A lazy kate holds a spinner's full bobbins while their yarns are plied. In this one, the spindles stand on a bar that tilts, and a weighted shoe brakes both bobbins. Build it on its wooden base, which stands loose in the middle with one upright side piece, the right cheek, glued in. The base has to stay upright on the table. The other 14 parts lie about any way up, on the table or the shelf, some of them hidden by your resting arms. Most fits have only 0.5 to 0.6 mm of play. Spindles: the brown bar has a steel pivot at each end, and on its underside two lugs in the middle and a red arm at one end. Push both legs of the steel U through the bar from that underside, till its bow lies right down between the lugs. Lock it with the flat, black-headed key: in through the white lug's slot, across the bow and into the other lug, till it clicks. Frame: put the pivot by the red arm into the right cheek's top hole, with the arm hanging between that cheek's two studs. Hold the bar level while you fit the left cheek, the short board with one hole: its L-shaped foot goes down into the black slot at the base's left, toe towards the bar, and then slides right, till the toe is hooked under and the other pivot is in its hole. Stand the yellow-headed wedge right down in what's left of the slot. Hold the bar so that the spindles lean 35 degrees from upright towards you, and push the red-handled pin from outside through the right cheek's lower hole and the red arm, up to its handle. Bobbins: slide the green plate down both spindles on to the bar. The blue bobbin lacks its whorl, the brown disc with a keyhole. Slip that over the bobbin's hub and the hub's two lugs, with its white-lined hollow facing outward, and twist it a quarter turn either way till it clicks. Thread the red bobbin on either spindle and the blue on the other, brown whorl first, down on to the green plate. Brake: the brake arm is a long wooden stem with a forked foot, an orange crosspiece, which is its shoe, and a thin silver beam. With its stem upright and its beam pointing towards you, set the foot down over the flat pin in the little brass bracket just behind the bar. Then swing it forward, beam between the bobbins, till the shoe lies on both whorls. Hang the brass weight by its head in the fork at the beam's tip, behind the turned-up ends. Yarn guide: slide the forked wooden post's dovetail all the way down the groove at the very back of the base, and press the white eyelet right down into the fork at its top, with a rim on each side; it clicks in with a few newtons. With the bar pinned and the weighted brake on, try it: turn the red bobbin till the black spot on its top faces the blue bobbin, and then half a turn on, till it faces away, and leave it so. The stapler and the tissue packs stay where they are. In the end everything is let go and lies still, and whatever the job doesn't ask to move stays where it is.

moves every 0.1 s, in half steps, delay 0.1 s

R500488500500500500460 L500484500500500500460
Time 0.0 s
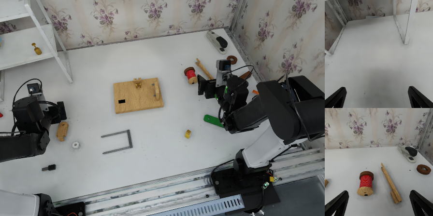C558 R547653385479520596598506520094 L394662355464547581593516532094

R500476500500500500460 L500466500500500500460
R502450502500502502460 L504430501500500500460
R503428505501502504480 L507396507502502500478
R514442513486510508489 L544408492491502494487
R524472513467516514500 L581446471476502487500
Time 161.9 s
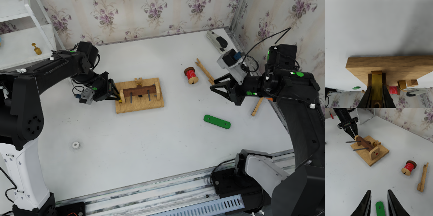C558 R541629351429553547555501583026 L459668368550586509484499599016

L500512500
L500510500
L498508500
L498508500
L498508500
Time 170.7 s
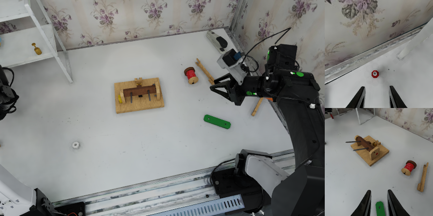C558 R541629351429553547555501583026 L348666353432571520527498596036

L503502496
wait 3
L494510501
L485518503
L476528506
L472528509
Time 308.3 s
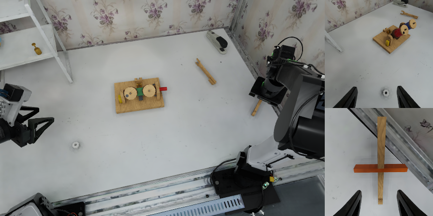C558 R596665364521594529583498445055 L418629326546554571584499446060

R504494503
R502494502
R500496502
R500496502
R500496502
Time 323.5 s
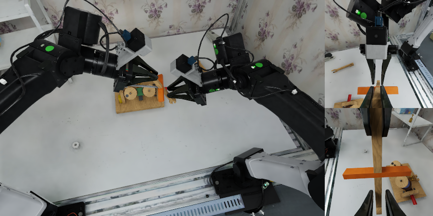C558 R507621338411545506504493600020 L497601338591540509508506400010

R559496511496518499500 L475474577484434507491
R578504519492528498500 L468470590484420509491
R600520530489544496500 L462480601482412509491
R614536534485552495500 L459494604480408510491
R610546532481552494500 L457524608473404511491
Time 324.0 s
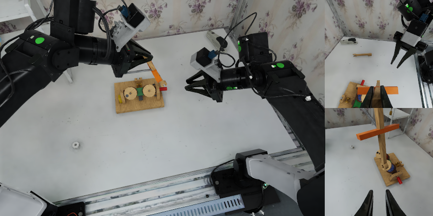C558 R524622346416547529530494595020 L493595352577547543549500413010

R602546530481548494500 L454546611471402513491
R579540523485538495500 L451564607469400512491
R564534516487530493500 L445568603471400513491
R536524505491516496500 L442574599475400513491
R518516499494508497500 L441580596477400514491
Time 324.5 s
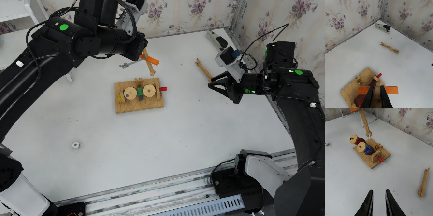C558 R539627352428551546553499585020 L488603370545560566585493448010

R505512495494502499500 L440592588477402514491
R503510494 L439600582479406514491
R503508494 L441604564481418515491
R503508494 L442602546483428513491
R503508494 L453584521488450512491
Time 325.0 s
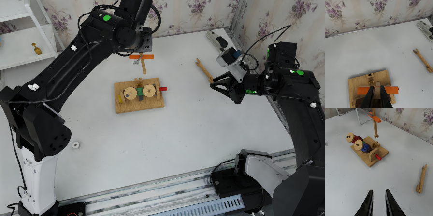C558 R540628352429552547555500584020 L482619388504571570600495499010

R503506496 L464566507494468509491
R500504498 L474538499498482508491
R500502498 L480522500501488506491
L485496503506492503491
L487488506508492502491
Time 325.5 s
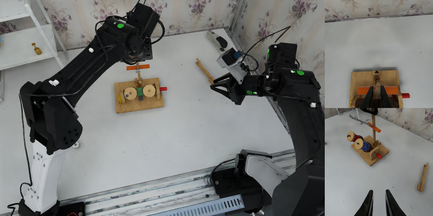C558 R541629351429553546555501583020 L479631390491576565599500514010

L487490504506494503491
L487490502506494503491
L490492500504496503491
L492492500
L494488499
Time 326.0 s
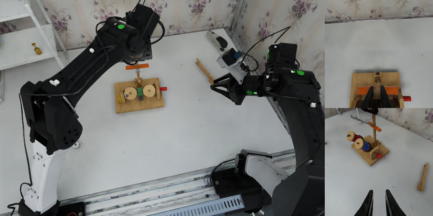C558 R541629351429553546555501583020 L478632390489575566599501516010

L498488500
L500490498
hold
hold
hold
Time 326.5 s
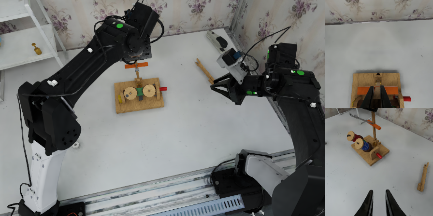C558 R541629351429553546555501583020 L477630390489574567599500516010

hold
L500506500
L498512500
L500514500
L500512500
L504506503
L502506500
hold
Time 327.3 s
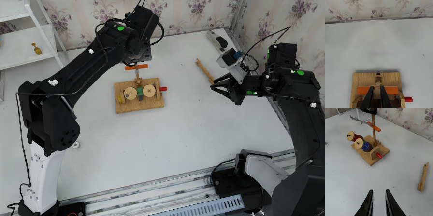C558 R541629351429553546555501583020 L477632390488574566599501516010

hold
hold
hold
hold
hold
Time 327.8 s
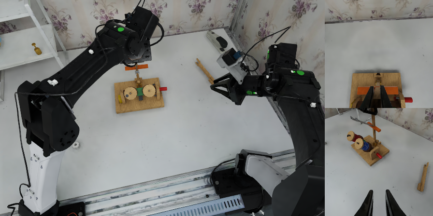C558 R541629351429553546555501583020 L477632390489574567599500516010

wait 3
L500504500
L500506500
L500506500
L502506498
hold
hold
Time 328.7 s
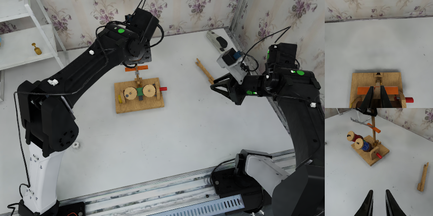C558 R541629351429553546555501583020 L477634390489574567599501516010

hold
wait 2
L500504500
L500506500
L500510500
L502510502
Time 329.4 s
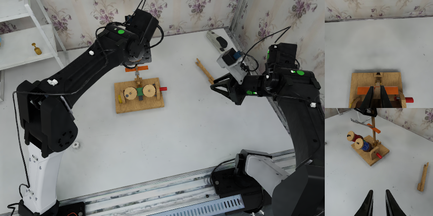C558 R541629351429553546555501583020 L477634390489574567599500516010

L502512502
L502512502
L502514502
L500512502
L500506502
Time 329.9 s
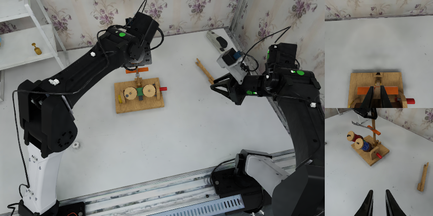C558 R541629351429553546555501583020 L477637390489574566599500516010

hold
hold
hold
L505500497504500501491
L508498491506500501491
L507498485512500502491
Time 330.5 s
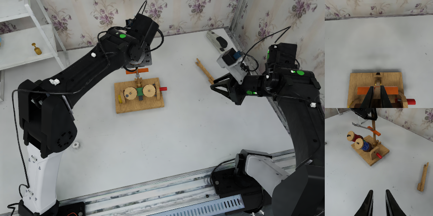C558 R541629351429553546555501583020 L477637390489574567599500516010

L506496481518498503491
L507496473526498505491
L510498467529498506491
L511498465531500508491
L513500466531500508491
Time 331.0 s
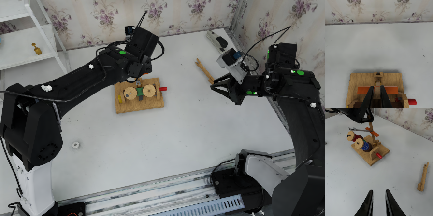C558 R541629351429553546555501583020 L477637385488564576598498517010

L513502466533500508491
L513504466533500510491
L513506466533500510491
L514506468531500510491
L510504478523500508491
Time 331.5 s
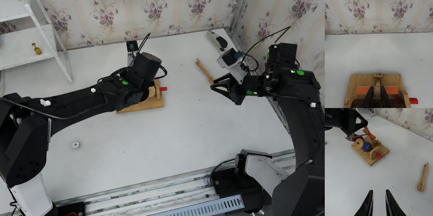C558 R541629351429553546555501583020 L479639377485544589599498517010

L510504482521500508491
L510504482519500506491
L508504481519500506491
L507504483517500505491
L509504485517500505491
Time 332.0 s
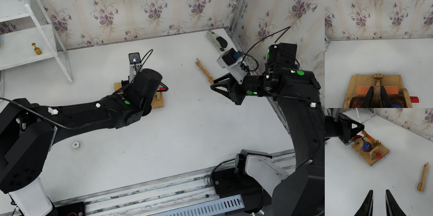C558 R541629351429553546555501583020 L480640373485533593599499517010

L509504487515500505491
L507504487515498505491
L509504487515498505491
L508502491511498504491
L507500495507496503491
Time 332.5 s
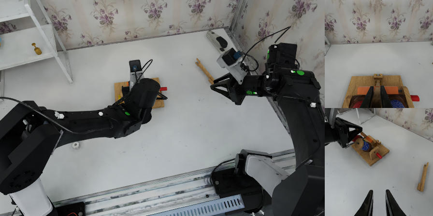C558 R541629351429553546555501583020 L480641370486525596599499515010

L509500498506496503491
L509500498506496503491
L507500497506496503491
L507500497506496503491
L507500497506496503491
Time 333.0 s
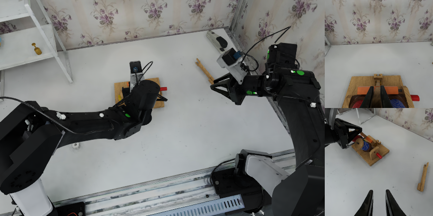C558 R541629351429553546555501583020 L480642370485524596599500516010

L504498499
hold
L500496502
L500496502
L500496502
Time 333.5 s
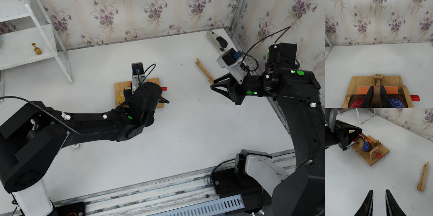C558 R541629351429553546555501583020 L481642370484523596599501517010

L500496502
L500496502
L500496502
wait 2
L500496502500500498514
L500496502500500498513
L502498502500500498511
L502506500
L500512500493504503500
L500514500493504503500
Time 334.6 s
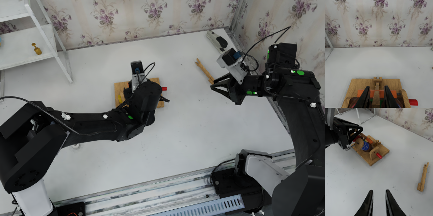C558 R541629351429553546555501583020 L481639370483520596598498518022

L500514500493504503500
L500512498493504503500
L500510498
L500506500
hold
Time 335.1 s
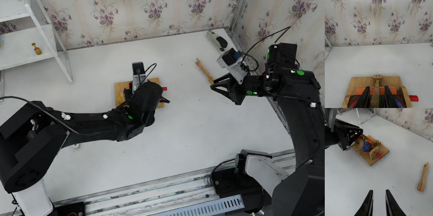C558 R541629351429553546555501583020 L481642370484523596599501516022

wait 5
L498496500
hold
hold
hold
hold
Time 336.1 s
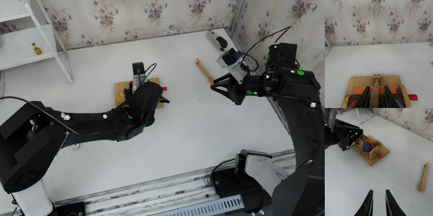C558 R541629351429553546555501583020 L482641370485523596599501515022

hold
hold
L501498482500500500519
L505496464500500502519
L497490444500500502510
L489488431
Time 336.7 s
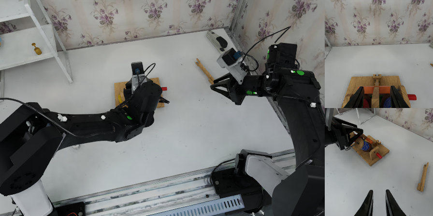C558 R541629351429553546555501583020 L482640368485522596599499515040

L444480434
L405472445497498506500
L367468462497500506500
L349466479495502505500
L346478497493508507500
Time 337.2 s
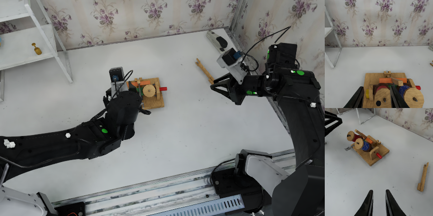C558 R541629351429553546555501583020 L466630356485521597599496516040

L354490506490514510500
L364506520488520512500
L374518531487524514500
L383526545486526511500
L390530554486530509500
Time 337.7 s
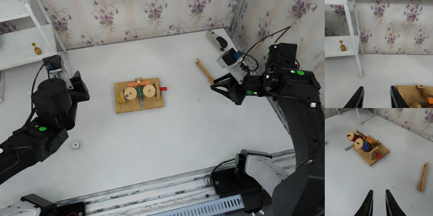C558 R541629351429553546555501583020 L428623359481520596598496520040

L398532566488532508500
L401526579493532505500
L409514592499534504500
L410502599506532503500
L422500597507528505500
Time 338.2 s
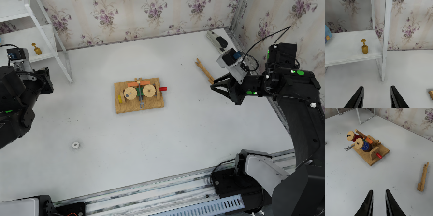C558 R541629351429553546555501583020 L399630371486529595599498515040

L435504591507526505500
L468508583507522505500
L487512577507518505500
L502510551505514505500
L506504532506510503500
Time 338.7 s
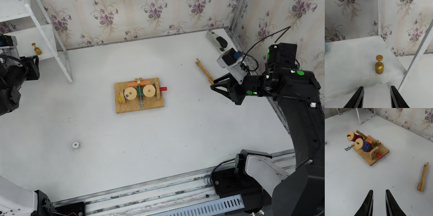C558 R541629351429553546555501583020 L386633387494528596600498507040

L507500518506508503500
L505498515506508503500
L503500515504506503500
L503502515504506503500
L504504513
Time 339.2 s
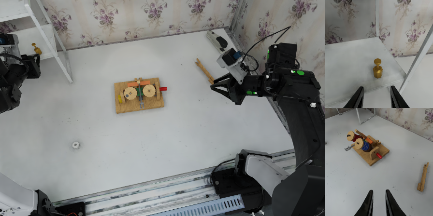C558 R541629351429553546555501583020 L387632389496526596600499504040

L503504507
L502502502
hold
hold
hold
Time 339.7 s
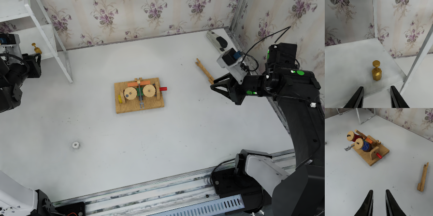C558 R541629351429553546555501583020 L387633390498526597600499503040

hold
L503500494498494500500
L506500489500488500500
L506498481498478500500
L511496474498474498500
L508492471498474498500
L498490481500478498500
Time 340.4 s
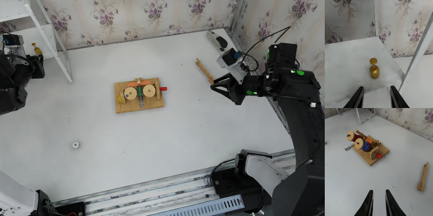C558 R541629351429553546555501583020 L390633389491526596600500510040

L490496490500482498500
L488506498499486496500
L491506502499490496500
L495508507499492496500
L497506507500494498500
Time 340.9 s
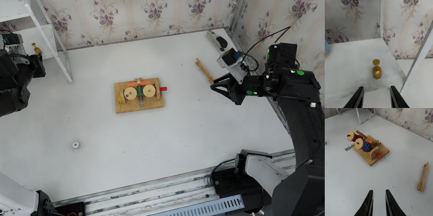C558 R541629351429553546555501583020 L388632389484526595599501516040

L499504504
hold
hold
hold
hold
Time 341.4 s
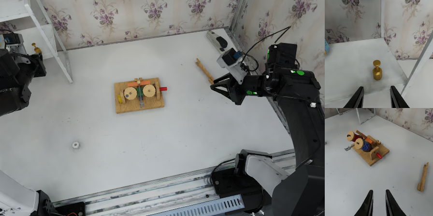C558 R541629351429553546555501583020 L388632389484526595599501517040

hold
hold
hold
hold
hold
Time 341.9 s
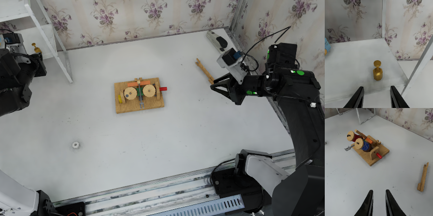C558 R541629351429553546555501583020 L388632389482526595598500518040

hold
L500506510498494500500
L500508522498490500500
L498510532498490500500
L492508533500494500500
L487504526
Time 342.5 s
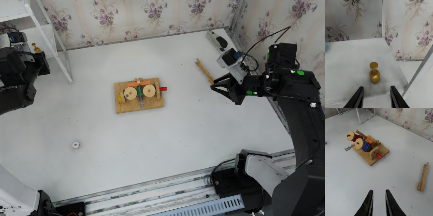C558 R541629351429553546555501583020 L389634393480527594598500521040

L487500516
L489496516
L489494516
L488496520
L490500520
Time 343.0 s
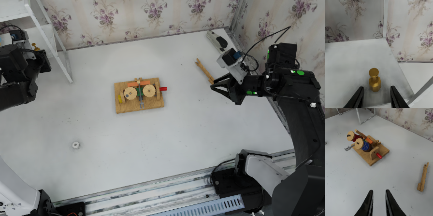C558 R541629351429553546555501583020 L388635396479527594598500522040

L490500518
L491498513
L493496507
L493496503
L493498503
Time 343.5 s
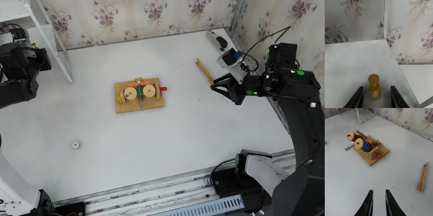C558 R541629351429553546555501583020 L387635399479526594598500522040

L493498503
hold
hold
hold
L500504498
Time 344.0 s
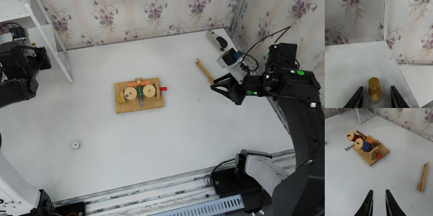C558 R541629351429553546555501583020 L387635399479526594598500522040

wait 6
L500504500500500500460
L500504500500500500460
L500504500500500500483
L500502498500500500483
L500502498500500500483
L500504500
L500502500
hold
hold
hold
hold
hold
L502490498
L502476498
L511478474
L520478447
L538474408
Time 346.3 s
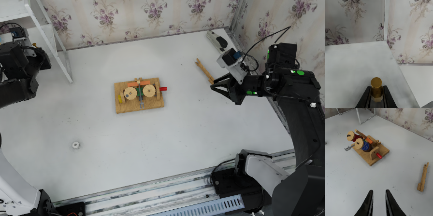C558 R541629351429553546555501583020 L387635398479526594598500522018

L551466384
L575452376502502500490
L589434379506502501490
L598424383510502500490
L600432385508498500490
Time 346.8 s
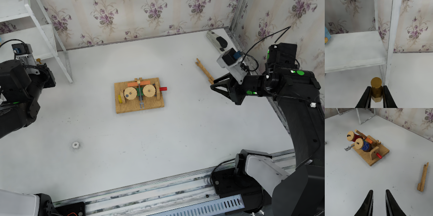C558 R541629351429553546555501583020 L401631375481528594598500519018

L603458388
L603480390498494498490
L604504394496492497490
L599516399496488499490
L601530412496484499490
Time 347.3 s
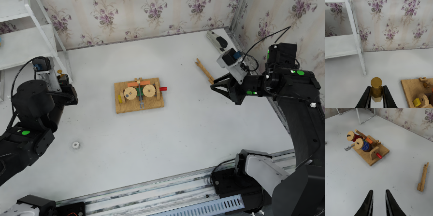C558 R541629351429553546555501583020 L429623354489524597599499511018

L596538423498480500490
L591548438500478500490
L589558452502476500490
L588562468507476497490
L595552482512478492490
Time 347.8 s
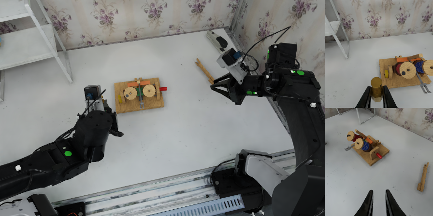C558 R541629351429553546555501583020 L458638340490530595600505508018

L598538499517482485490
L602532508520484481490
L587530515518486481490
L576530519518488483490
L553518522515488485490
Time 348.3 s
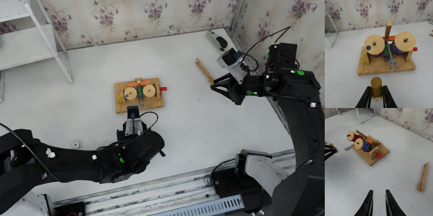C558 R541629351429553546555501583020 L480657339487529595599506512018

L538508524513490486490
L519490528512490488490
L506478532510492492490
L499474524509492494490
L496476520507494497490
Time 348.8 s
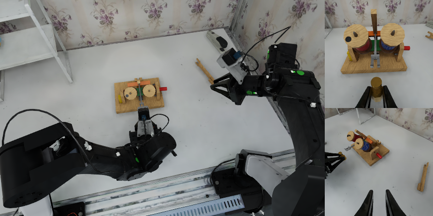C558 R541629351429553546555501583020 L485661343486526596599500514018

L497480514504494499490
L498484510
L497484507
L497486507
L495490505
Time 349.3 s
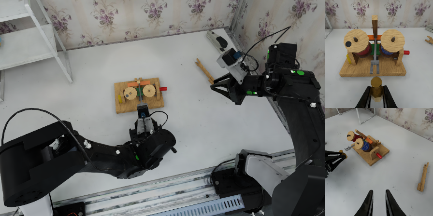C558 R541629351429553546555501583020 L486659344486525596599498515018

L493492505
L494496501
L494498499
hold
hold
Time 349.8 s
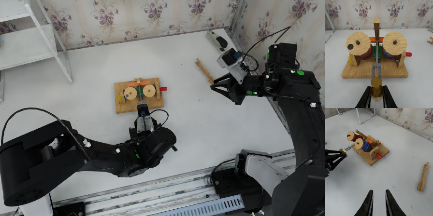C558 R541629351429553546555501583020 L485659344484524596599500517018

hold
hold
L502496500
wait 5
L500498502502502500490
L499498504
L499498506
L497502507502502500490
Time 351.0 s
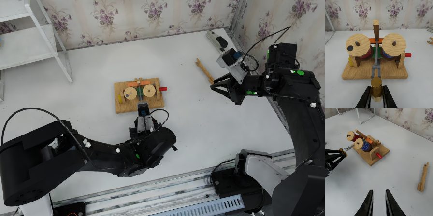C558 R541629351429553546555501583020 L485658345484524596599500516018

L495504507
L497506507500504502490
L495510503
L496512501
L496514501
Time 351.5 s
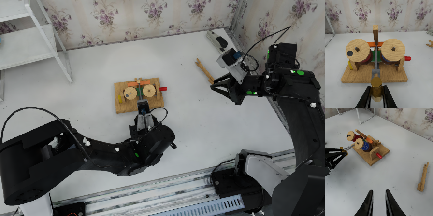C558 R541629351429553546555501583020 L485656346484522596599500516018

L496514501
L496514501
L496512499
L500508498
L505506497
